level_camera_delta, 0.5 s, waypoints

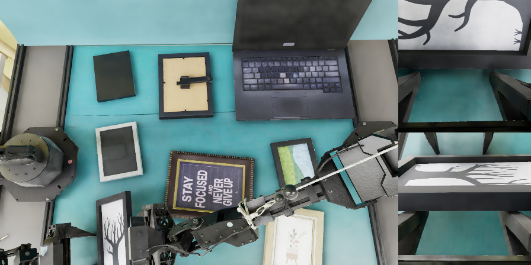R -155 744 -43, -77 62 -12, -14 1 99, 65. L -276 812 -69, 71 69 10, 15 -1 -99, 65. Camera 830, 0 96 29, 100 0 0

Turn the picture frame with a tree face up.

R538559503503500482500 L501501505501498501500
